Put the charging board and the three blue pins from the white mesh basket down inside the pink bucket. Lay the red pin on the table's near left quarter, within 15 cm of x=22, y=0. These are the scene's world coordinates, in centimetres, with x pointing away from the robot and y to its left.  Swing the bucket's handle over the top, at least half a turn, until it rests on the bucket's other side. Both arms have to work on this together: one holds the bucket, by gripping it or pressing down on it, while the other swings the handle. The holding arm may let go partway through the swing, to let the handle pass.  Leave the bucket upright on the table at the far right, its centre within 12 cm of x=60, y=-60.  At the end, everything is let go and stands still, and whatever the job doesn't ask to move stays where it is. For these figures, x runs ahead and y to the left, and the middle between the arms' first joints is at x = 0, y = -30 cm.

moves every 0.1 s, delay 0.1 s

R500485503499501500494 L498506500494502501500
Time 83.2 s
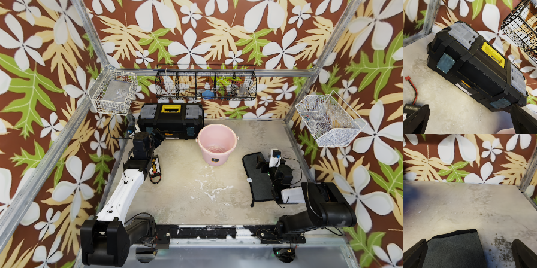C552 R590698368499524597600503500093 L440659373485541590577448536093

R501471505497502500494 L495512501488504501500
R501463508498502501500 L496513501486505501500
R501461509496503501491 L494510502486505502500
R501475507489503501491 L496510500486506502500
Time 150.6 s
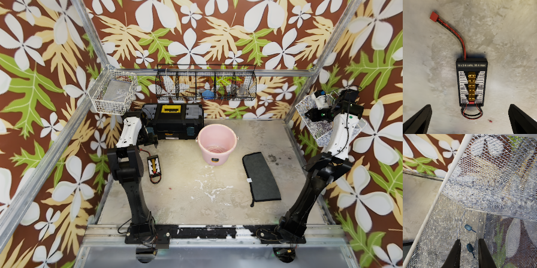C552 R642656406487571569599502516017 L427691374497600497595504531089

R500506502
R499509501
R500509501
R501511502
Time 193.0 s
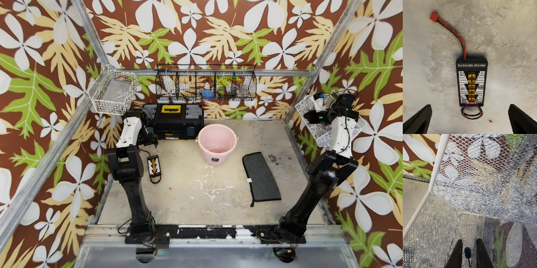C552 R643661408488567573599501516011 L427691374497600497595503531089

R499502497498500501495
R500502497498501500495
R500502497498501500495
R500502497498501500495
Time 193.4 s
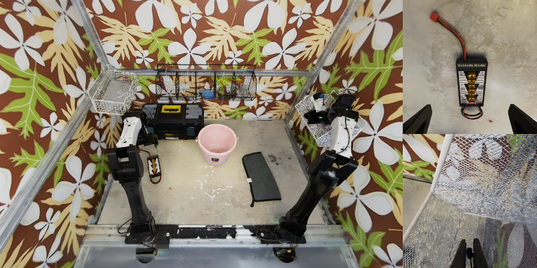C552 R643661408487567573599501516006 L427691374497600497595503531089

R500502497498501500506
R500494498499501500500
R499487499500501500500
R498479500501501501500
R498472500503501501500
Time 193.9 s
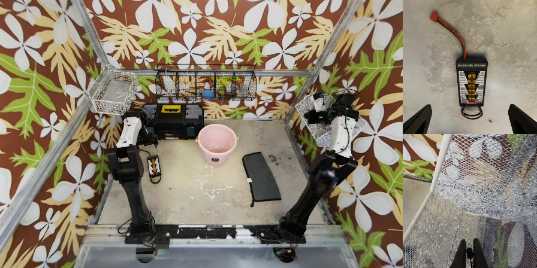C552 R643661408487568572599502516006 L427691374497600497595503531089

R498473500505500500500
R498473501506500499500
R498473502507500498500
R498473502508500498500
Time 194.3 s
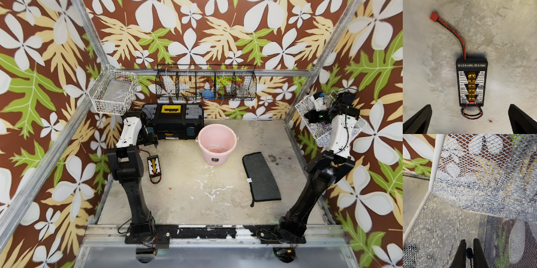C552 R642661407487571569599504515006 L427691374497600497595503531089

R499473504509499498500
R499473504509499498500
R499474504508499498500
R499474504508499498500
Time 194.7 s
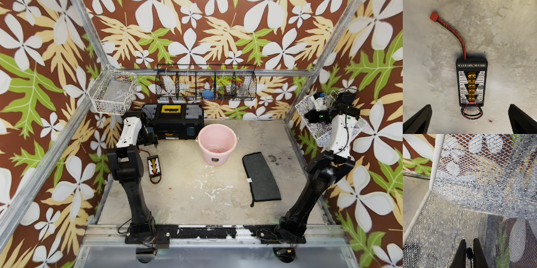C552 R642660407487571570599504514006 L427691374497600497595503531089

R499476503508499498500
R498487502505499499500
R498493500
R498494499
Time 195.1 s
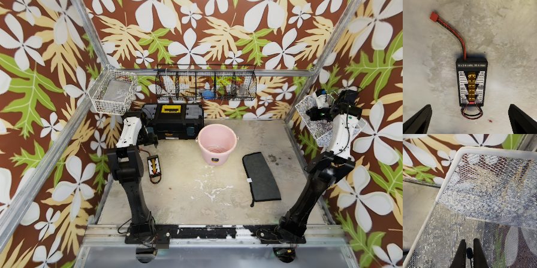C552 R643655409488567574599502515006 L427691374497600497595503531089

R499496498
R499499498
hold
hold
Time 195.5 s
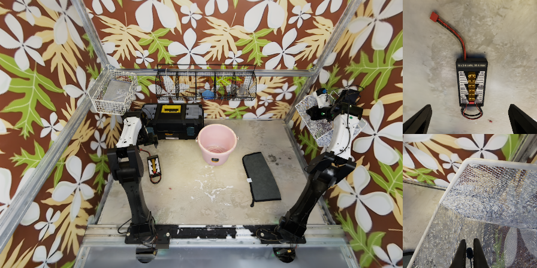C552 R642654408487565575599501515006 L427691374497600497595503531089

hold
hold
R500489495503502501500
R498475489507504502500
R493461477507511502500
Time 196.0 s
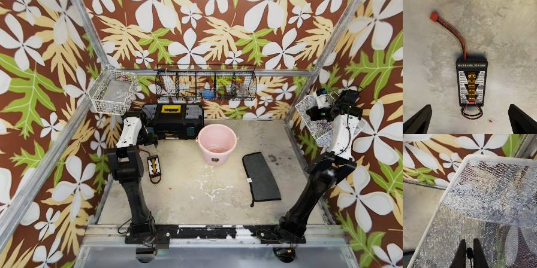C552 R642654408487566574599503515006 L427691374497600497595503531089

R490448470507518501500
R484448467506523500500
R481456467504525500500
R473477476501519501500
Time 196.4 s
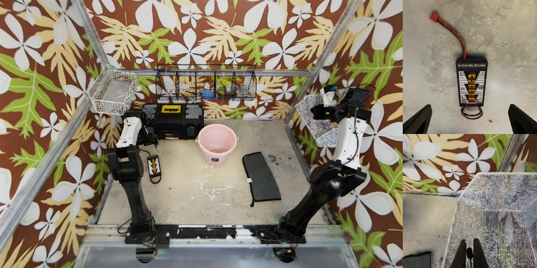C552 R636639396497560580600504501006 L427691374497600497595503531089

R473492483499514501500
R474502488497510500500
R485507494497507500500
R482506495498506499500
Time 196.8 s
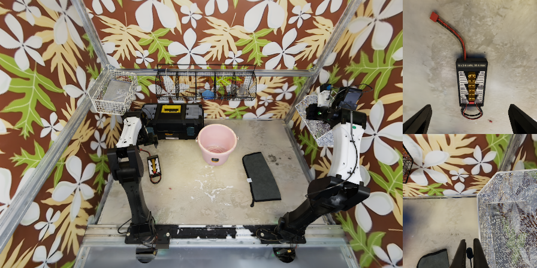C552 R623633389503560580600505492006 L427691374497600497595503531089

R477506495499506499500
R468506493499505498500
R476501497501504498500
R480501498501504497500
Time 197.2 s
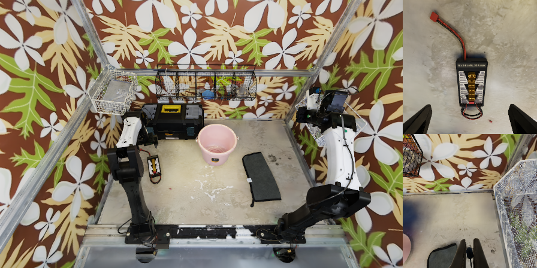C552 R611635386503562579600506492006 L427691374497600497595503531089

R478505500499503497500
R471510499497502497500
R477508501498501498500
R478509500496499497500
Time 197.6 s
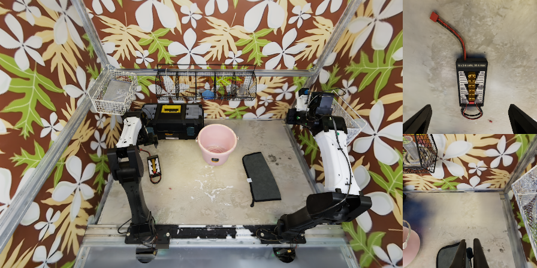C552 R600636385501562579600505495006 L427691374497600497595503531089

R477510499495497497500
R469513499492494496500
R474513499493495496500
R475514499492495496500
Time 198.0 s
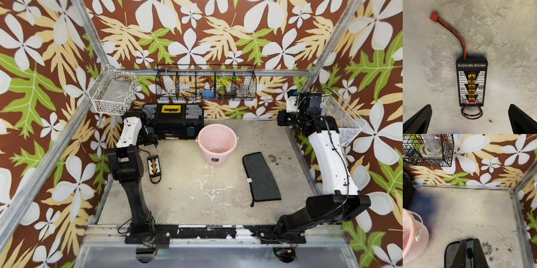C552 R590638384496564577600504502006 L427691374497600497595503531089

R474517501492495495500
R466520502490493495500
R474518504492495496500
R475519504492496496500
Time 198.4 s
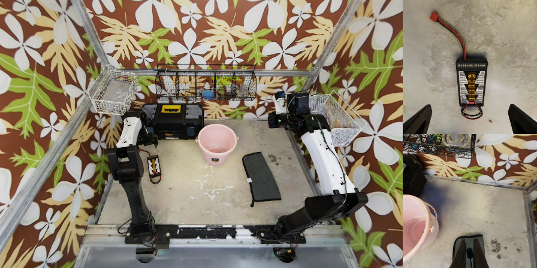C552 R578640382489568572599503512006 L427691374497600497595503531089

R473520503492496495500
R466520504491494495500
R473518504492495495500
R475519504492496495500
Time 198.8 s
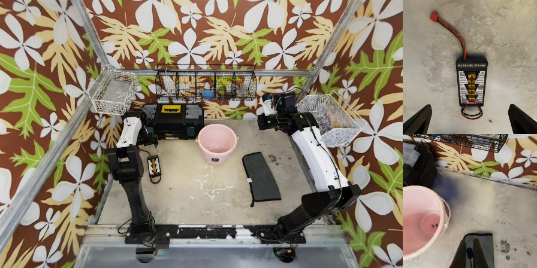C552 R567644381484572567598502521006 L427691374497600497595503531089

R473520503492496495500
R465521503492494495500
R473519503493496495500
R475521503492496495500
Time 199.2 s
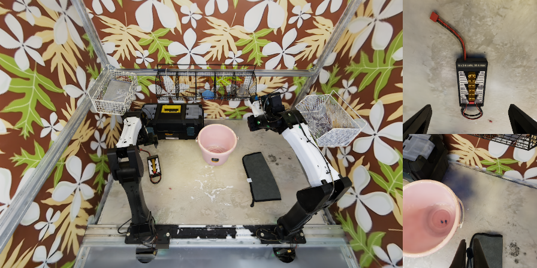C552 R556647381480576562596502529006 L427691374497600497595503531089

R473521503492496495500
R465522504492494495500
R472522503492495495500
R474526502491494494500
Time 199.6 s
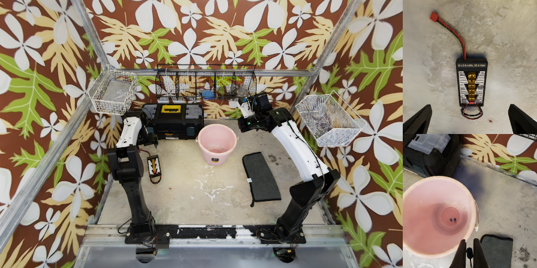C552 R546650381476579556593502537006 L427691374497600497595503531089

R474529502491493494500
R467532502490491494500
R473529500492492495500
R475534500491493494500
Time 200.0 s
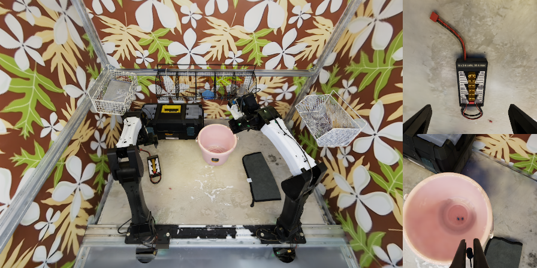C552 R536656381474583549590503543006 L427691374497600497595503531089

R478538499491494493500
R476541501491494493500
R477549501490495492500
R482553502490497492500
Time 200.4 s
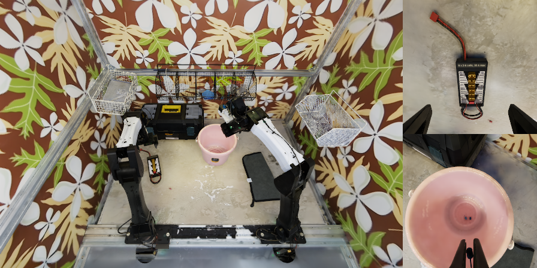C552 R529664380474587542588503548006 L427691374497600497595503531089

R487548503491499493500
R492551503492499493500
R496557503492500492500
R498557503492500492500
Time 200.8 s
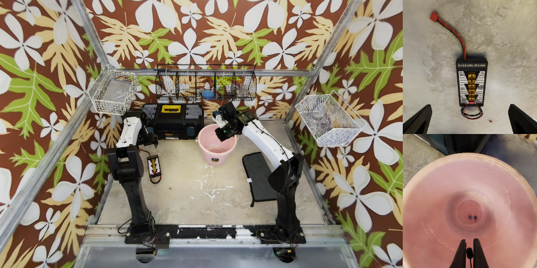C552 R525674380476591535586503550006 L427691374497600497595503531089

R498558505492500493500
R498559506492500493500
R498556504493500493500
R499558504493501493500
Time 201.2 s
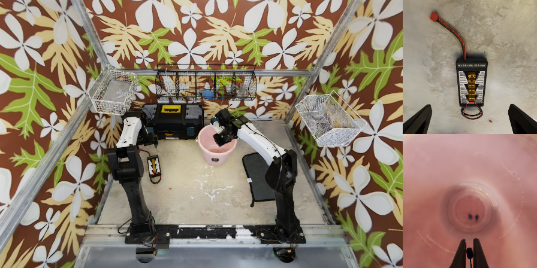C552 R525687380480594529586503550006 L427691374497600497595503531089

R500560502494501494500
R500549502496500495500
R501548502497500495500
R500543503498500496500
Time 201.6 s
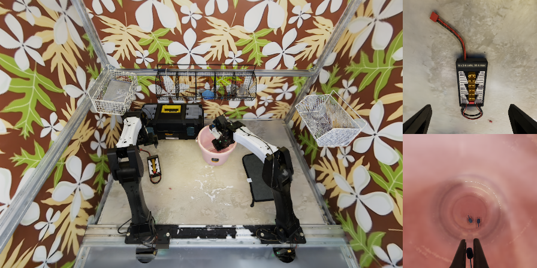C552 R525700380483595525587503550006 L427691374497600497595503531089

R500543503498500496500
R501537501498500496500
R502535501498500496500
R502532500498500496500
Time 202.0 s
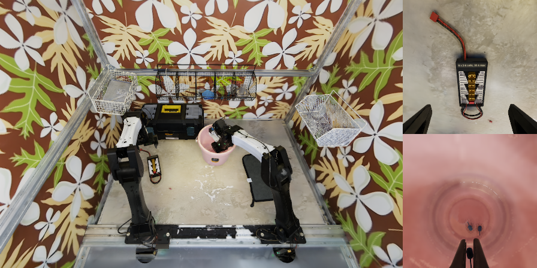C552 R524707381483595525587503550006 L427691374497600497595503531089

R502532500498500496500
R503532499497500496500
R504532499497500495500
R504532498496500495500
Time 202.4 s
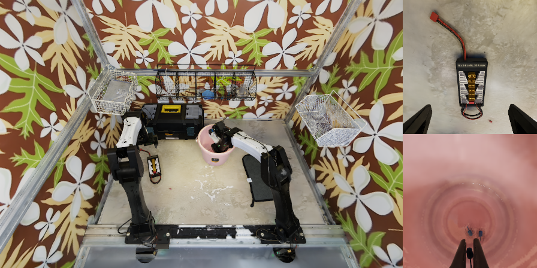C552 R524710381482595526587503550006 L427691374497600497595503531089

R504531498496500495500
R504531497496500495500
R505529497496500495500
R505526496496500495500
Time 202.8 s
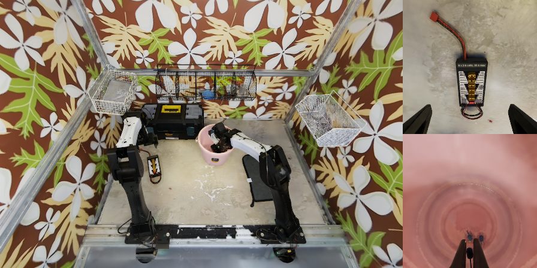C552 R523713381482595526587503550006 L427691374497600497595503531089

R505523496496500495500
R505522496496500495500
R505523496496500495500
R505523496496500495500
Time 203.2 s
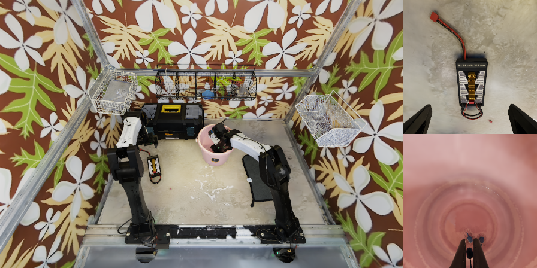C552 R523714382482595526587503550006 L427691374497600497595503531089

R505520496497500495500
R504513497498500497500
R503504498
R501499500
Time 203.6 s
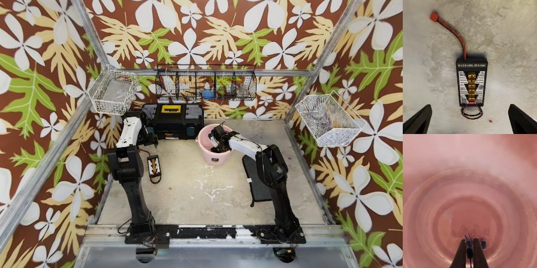C552 R524719380485596523587502550006 L427691374497600497595503531089

R500498501
R500497501
R499497501
R499497501
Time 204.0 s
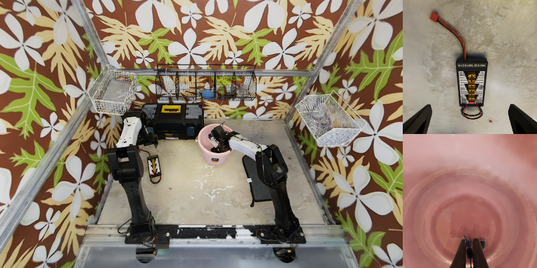C552 R525719380485596523587501550006 L427691374497600497595503531089

R499497501
R499497501
R499497501
R499497501
R499497501
R499497501
R499498501
R499498501
R499498501
R500498501
R500498501
R499498501500500500515 L502515498
R500498501500500500515 L504529496
R500498501500500500510 L505531495
L505530500
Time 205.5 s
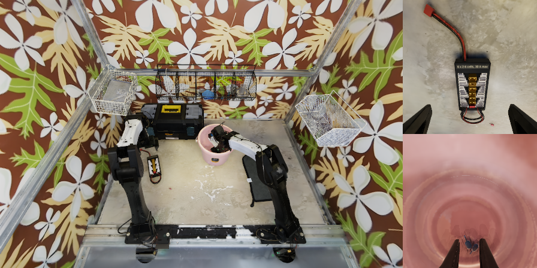C552 R525719380485596523587501550020 L427698372498600493595504530089

L504529506506499501500
L505529505506499501500
R501485499 L504528506505499501500
R501470499 L503526509506499501500
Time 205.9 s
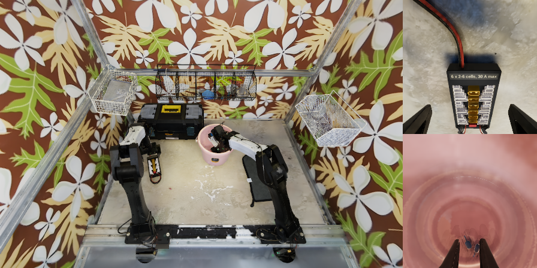C552 R524718381485596523587501550020 L428710370498600492595504530089

R500469499 L502520509506499501500
R501463497 L502519506503500501500
R504459494 L502516505
R503451494500500500500 L502516504
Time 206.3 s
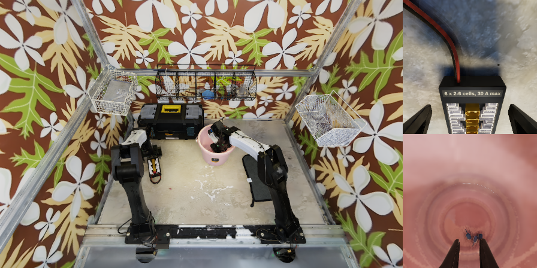C552 R524710382485596523587501550020 L428715371498600497595503531089

R503458494 L502516500
R504458492502500501500 L502515498
R505458491503500502500 L502512497
R504452493505500503500 L502510497
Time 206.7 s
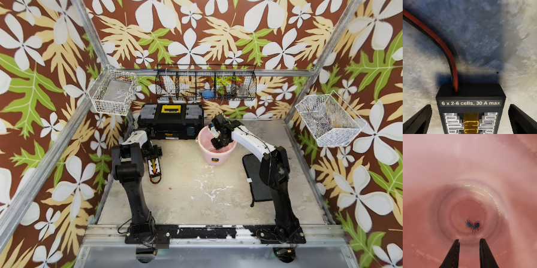C552 R524698382484596525587502550020 L428717372498600499595503531089

R502459495505500503500 L502509496
R502455496506500503500 L502509496
R502455496506500503500 L502508496
R502452495506500504500 L501505497
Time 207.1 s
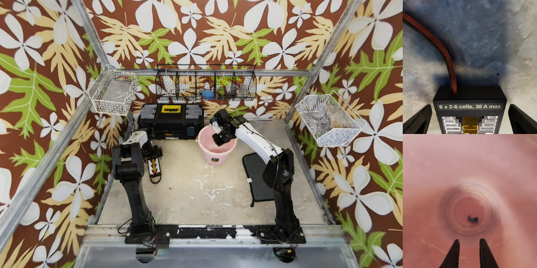C552 R524687381481594530587502550020 L429719372498600498595503530089

R503460495505500503500 L500502499
R504458495506500504500 L499500500500499500469
R504456496507500504500 L499500500501499500469
R504454496507500504500 L500499501501500500483
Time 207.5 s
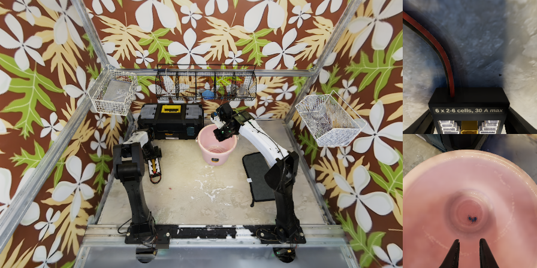C552 R524675381478591535587502550020 L429720371497600496595504531071

R507456500503502509500 L500500500501500500491
R511461501497505512500 L500500500501500500491
R515477503490507516500 L500499500501500500491
R519497508484509518500 L500500500
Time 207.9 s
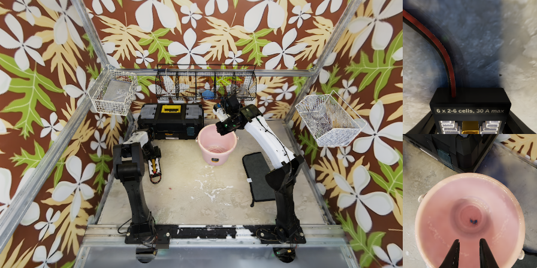C552 R525659382470586541587507549020 L429720371497600496595504531067

R518521508477509518500 L500489500
R514529507475508519500 L500478500
R509524506476507521500 L500467500
R508515505478507522500 L500455502
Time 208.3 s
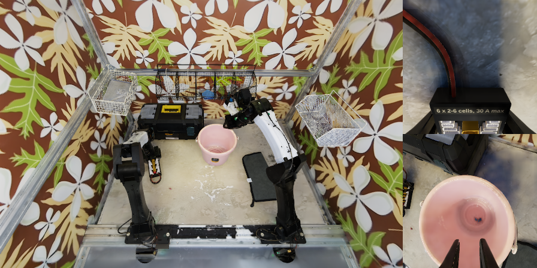C552 R532660385459586531588528537020 L429719371498600496595504531067

R508511506480507523500 L499458504
R508512506479507523500 L500465503
R508515506478507523510 L500474500
R508517507477507523510 L500479500
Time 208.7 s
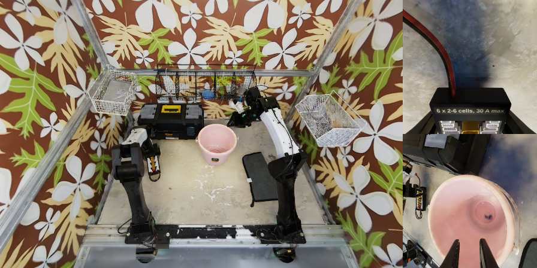C552 R536662388445581521583550524022 L429714372497600495595504531067

R508517507477506524508 L500480502
R509514506478506524500 L500480503503500500490
R510512506479507524500 L500481504503500500490
R510511506479507524500 L500486503
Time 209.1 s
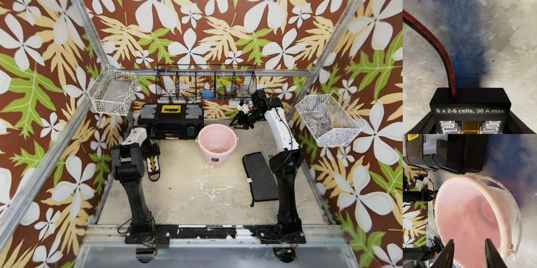C552 R540665390432572512573568506032 L429711371497600495595504531067

R510514506478506525500 L500493501
R511518508478506525500
R512521508476506525500 L500503499
R513519507477507525500 L500503500
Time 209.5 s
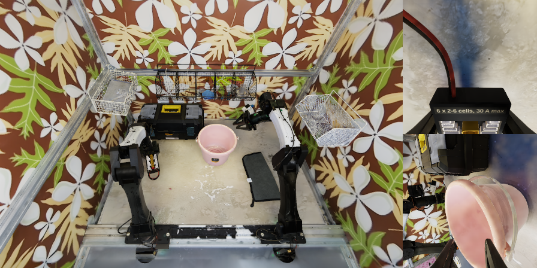C552 R544667393419559507558581489032 L429708372497600497595504531067

R514518508477507525500 L500503500
R514516508478507526500 L500503500
R516517510479508526500 L500503500
R517518509478508526500 L500503500
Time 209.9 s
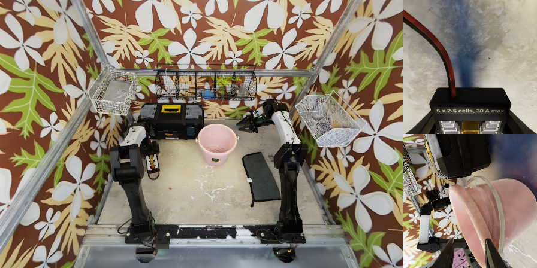C552 R548672396410543504540587470032 L429708372497600497595504531067

R513523508479507525500 L500503500
R509526509481506524500 L500503500
R504523506484505519500 L500503500
R499520505489502514500 L500503500
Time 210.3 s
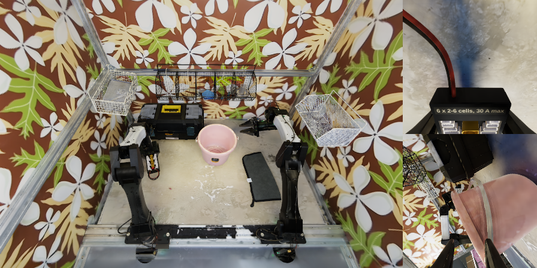C552 R552677398404526504522585452032 L429708372497600497595504531067

R497515504494501510500 L500503500
R497512504497500508500 L500503500
R496513502497499507500 L500503499
R496516501496499506500 L500503499
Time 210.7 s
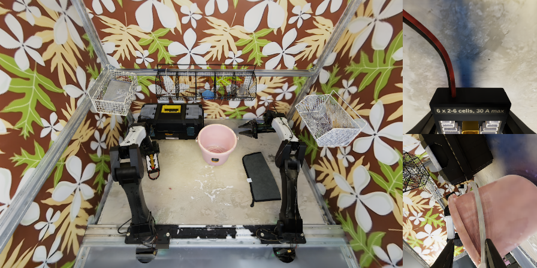C552 R552681399402521504517585449032 L429708372497600498595503531067

R496517500496499506500 L500503499
R495514498495499505500 L500503499
R494513498496499505500 L500503499
R494513498496499505500 L500502499
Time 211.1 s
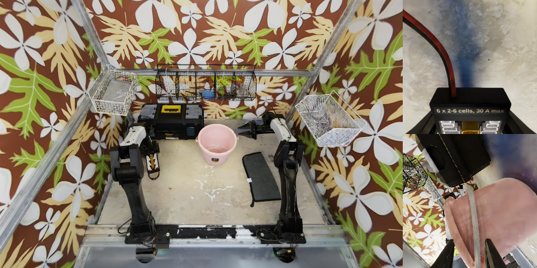C552 R551684399402521503517584449032 L429708372497600498595503531067

R495511499496499505500 L500502499
R497511499496499505500
R498510499496500505500
R498507498496500505500
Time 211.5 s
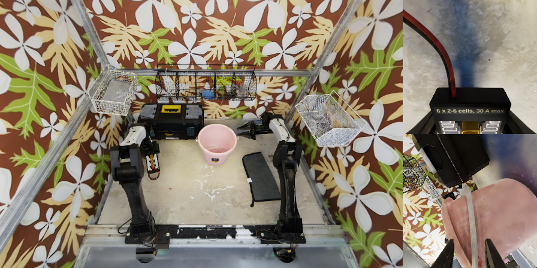C552 R550685400402521502517584449032 L429708372497600497595504531067

R498505497496500505500
R499501499498500504500
R499502499498500504500
R499503499498500502500
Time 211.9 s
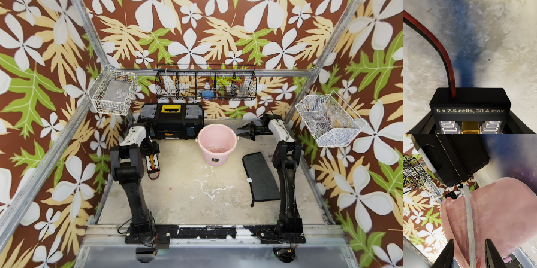C552 R550686399402518501514584447032 L429708372497600497595504531067

R500502500
hold
hold
hold
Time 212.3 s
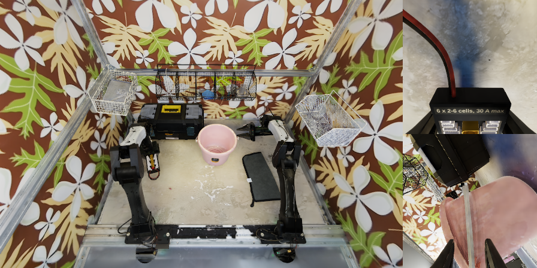C552 R550687399401516501513583446032 L429708372497600497595504531067

hold
hold
hold
hold
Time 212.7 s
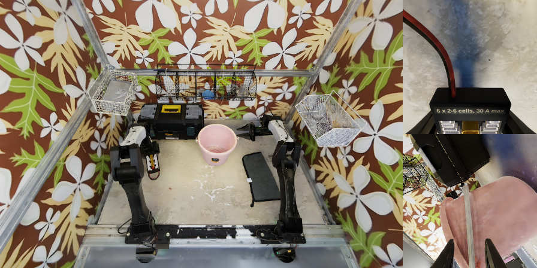C552 R550686399401516501513583446032 L429708372497600497595504531067

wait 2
L505485501
L509469502
L518452507507505500490
L527441512513509499490
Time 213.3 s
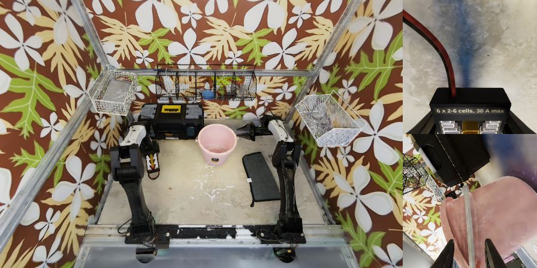C552 R550686399401516501513583446032 L430705372497600496595504530067

L536435511517512499490
L540425514520513498490
L541420518523514498490
L541421518522514497490
